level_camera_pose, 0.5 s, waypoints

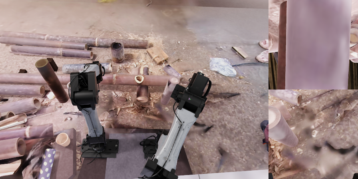R 271 631 362, 31 78 55, 86 1 -50, 94. L -341 780 486, -87 48 -14, 12 -8 -99, 54. Camera 938, 2 85 53, 100 -3 0
R568658341531578555586501450094 L415695371413548486512492401054

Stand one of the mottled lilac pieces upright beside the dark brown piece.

L414693372412546486511492401013
